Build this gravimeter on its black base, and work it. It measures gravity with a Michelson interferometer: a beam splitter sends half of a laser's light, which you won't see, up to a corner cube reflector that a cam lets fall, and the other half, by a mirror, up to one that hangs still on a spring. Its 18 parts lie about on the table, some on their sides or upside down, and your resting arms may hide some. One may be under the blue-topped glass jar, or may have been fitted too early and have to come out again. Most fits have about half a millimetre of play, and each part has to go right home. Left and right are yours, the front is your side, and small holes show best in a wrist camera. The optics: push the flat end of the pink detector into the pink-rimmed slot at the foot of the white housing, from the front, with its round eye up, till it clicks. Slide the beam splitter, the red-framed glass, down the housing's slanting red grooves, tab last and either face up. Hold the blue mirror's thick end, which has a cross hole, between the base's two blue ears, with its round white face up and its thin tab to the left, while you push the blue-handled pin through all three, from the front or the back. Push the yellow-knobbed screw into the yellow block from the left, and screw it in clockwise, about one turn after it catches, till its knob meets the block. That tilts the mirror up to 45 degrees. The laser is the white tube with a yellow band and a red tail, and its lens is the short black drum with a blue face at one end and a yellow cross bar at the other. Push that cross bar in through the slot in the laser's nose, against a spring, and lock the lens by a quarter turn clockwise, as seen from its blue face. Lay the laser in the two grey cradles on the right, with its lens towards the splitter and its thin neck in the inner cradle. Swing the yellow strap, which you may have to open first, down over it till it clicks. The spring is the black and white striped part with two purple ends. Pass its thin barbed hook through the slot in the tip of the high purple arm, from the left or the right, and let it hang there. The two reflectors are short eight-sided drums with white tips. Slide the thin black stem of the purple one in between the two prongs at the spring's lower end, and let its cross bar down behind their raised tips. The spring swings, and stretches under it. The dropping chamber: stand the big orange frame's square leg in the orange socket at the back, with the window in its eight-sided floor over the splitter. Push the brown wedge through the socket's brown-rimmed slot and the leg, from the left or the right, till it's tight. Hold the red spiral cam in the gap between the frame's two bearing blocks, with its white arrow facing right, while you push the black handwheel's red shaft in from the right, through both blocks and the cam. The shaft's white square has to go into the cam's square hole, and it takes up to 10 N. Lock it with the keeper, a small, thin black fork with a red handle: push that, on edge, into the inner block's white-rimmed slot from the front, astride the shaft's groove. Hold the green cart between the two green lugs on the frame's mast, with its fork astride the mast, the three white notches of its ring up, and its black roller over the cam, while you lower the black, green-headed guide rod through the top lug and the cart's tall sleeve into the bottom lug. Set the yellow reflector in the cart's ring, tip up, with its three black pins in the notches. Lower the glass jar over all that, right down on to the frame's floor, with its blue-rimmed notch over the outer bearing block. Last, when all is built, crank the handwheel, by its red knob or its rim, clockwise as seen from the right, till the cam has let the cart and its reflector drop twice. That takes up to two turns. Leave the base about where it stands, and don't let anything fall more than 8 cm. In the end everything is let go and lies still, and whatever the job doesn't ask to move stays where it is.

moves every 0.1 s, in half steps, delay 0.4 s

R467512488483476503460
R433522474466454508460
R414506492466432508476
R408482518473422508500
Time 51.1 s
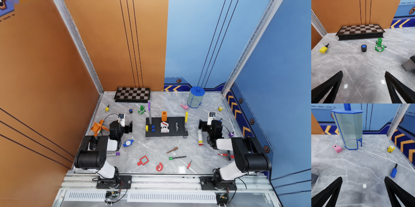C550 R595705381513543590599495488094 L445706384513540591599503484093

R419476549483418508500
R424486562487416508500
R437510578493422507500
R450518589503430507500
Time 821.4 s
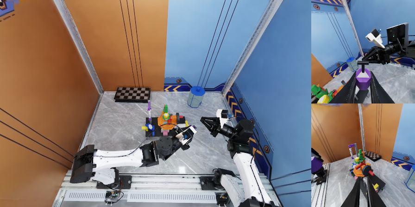C550 R562649348419502558558509581013 L544639326581497558557527422027

L456558376473540497490
L474594424477518506490
L491618467481498511490
L506620538485472514490
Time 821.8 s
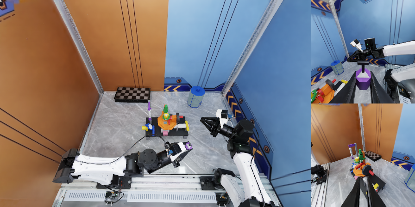C550 R562649348419502558558509581013 L536636303593492535536515408027

L511610584489454512490
L502582615493446507490
L490564636494440501490
L474550642497440498490
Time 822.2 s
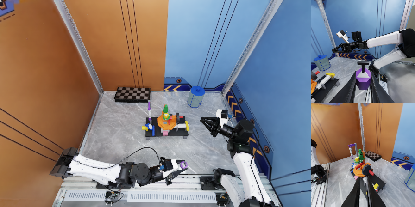C550 R562649348419502558558509581013 L532650290597498525525506403027

L467546639496442495490
L452542636498442496490
L444540633499444494490
L431536627499444494490
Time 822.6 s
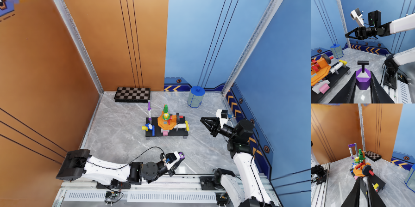C550 R562649348419502558558509581013 L533664308586505550550507414027

L423536624498444492490
L412534617498446492490
L405532612500446493490
L400532602500448493490
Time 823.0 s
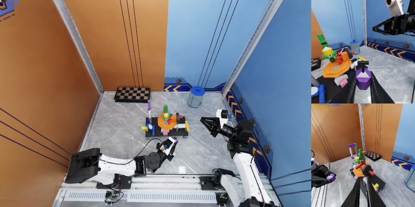C550 R562649348419502558558509581013 L526670331566505575574507433027

L399532593499452494490
L403532577501456496490
L409528564501462496490
L419528549499466497490
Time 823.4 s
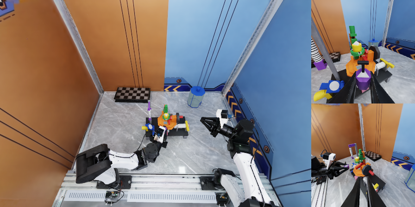C550 R562649348419502558558509581013 L512675351541503591591504459027

L422526544499470497490
L427526537498472499490
L429532534497474501490
L468530519496484502490
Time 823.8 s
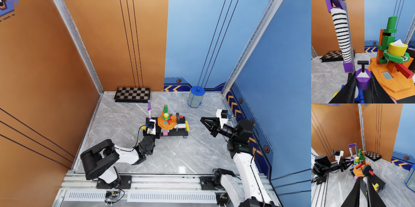C550 R562649348419502558558509581013 L497677365518501598598502482027

L506526506495492504490
L538520497496498502490
L554512498
L543512497
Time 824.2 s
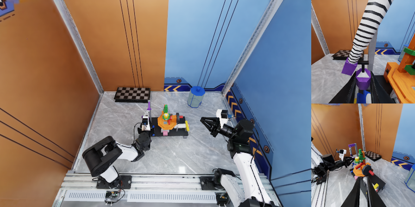C550 R562649348419502558558509581013 L486679372502499600600500498027

L521514497
L504514498
L504514498
L507514497
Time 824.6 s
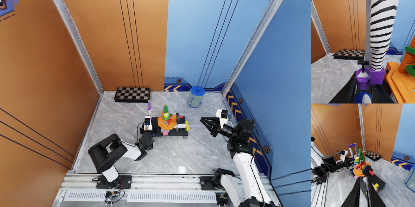C550 R562649348419502558558509581013 L490680372500499600600500500027

L508514498
L508512498
L506510499
L503506499
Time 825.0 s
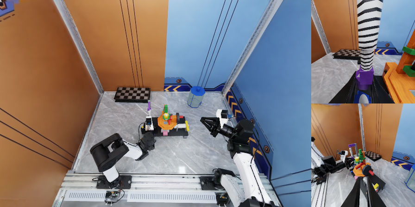C550 R562649348419502558558509581013 L491680372499499600600500501028

hold
hold
hold
L501502498
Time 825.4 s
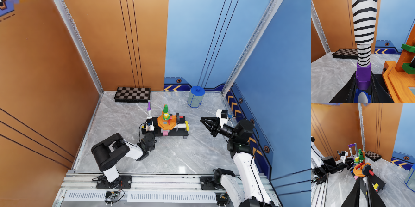C550 R562649348419502558558509581013 L491681372499500600600500501028

L502500497
L502500494
L500498493
L498498492
L497496491
L495496489
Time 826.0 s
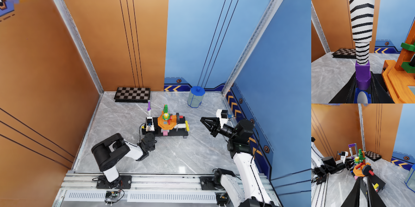C550 R562649348419502558558509581013 L492682372500501600600501500028

L495496487
L493496486
L491496484
L489496488
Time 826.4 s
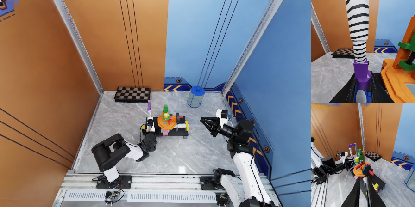C550 R562649348419502558558509581013 L493682371500501600600501500028

L487496491
L487494494
L487494494
L491494496
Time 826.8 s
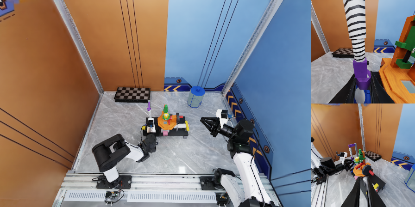C550 R562649348419502558558509581013 L493682369500501600600502500028

L494494498
hold
hold
hold
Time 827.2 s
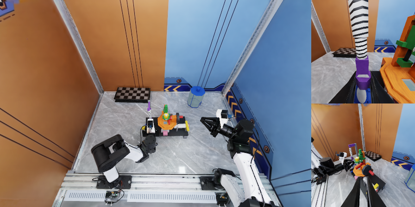C550 R562649348419502558558509581013 L492682369500501600600502500028

hold
L499500497
L501500496
L501502496
L502502494
L503506495
L502508497
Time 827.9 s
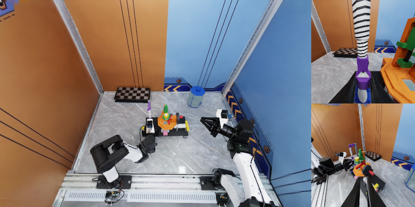C550 R562649348419502558558509581013 L492682368499501600600501501028

L503512499
L503518499
L502526501497500501490
L501530503496498502490
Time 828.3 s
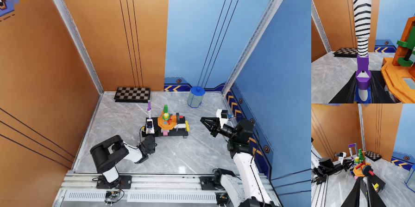C550 R562649348419502558558509581013 L491682368499501600600501501028

L499530504
L501530506
L502524504
L502518501
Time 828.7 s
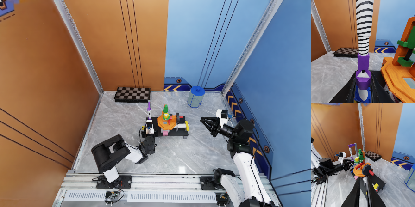C550 R562649348419502558558509581013 L491683367499500600600500501028

L502514501
L502514501
L502516501
L502516501
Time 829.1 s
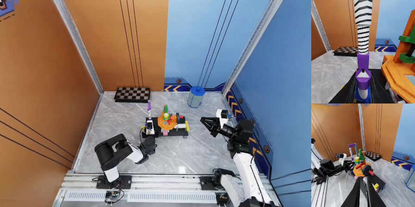C550 R562649348419502558558509581013 L492685368499501600600501501028

L502514501
L500508500
L500504500
hold
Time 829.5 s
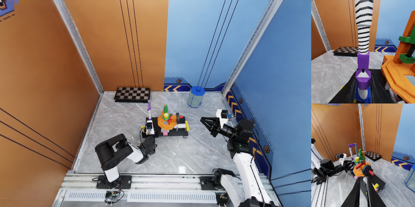C550 R562649348419502558558509581013 L492685368499501600600500501028

hold
hold
hold
hold
R493494532513498495500 L500500500500500500516
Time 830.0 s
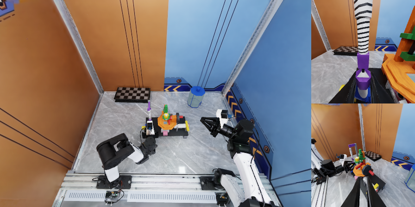C550 R562649348419502558558509581013 L492687368498501600600501501028

R487490562528496487500 L500500500500500500516
R494492605523508487500 L500500500500500500514
R510494635518526488500
R529488643514544490529 L502500475
R542480642514552490529 L505502450500502500500
R555484641507560493515 L501506433496500509500
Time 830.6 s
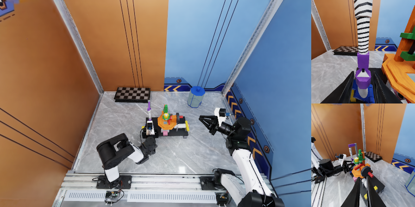C550 R560650353417502556556506583013 L492687368498501600600501502042

R563492639502564494500 L494500433493494517500
R570502632498568496500 L497494447488492535500
R576508626495570497500 L506498456483492554500
R582518618495572497500 L527496460480498569500
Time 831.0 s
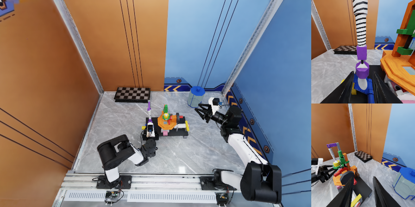C550 R563652375428506569569503572042 L492689363500503600600503500042

R585522613494574498500 L546488461479506578500
R583536606491572499500 L548476458480510583494
R580542603491570499500 L543470454480514588494
R564554591489562498500 L529462450481516593500
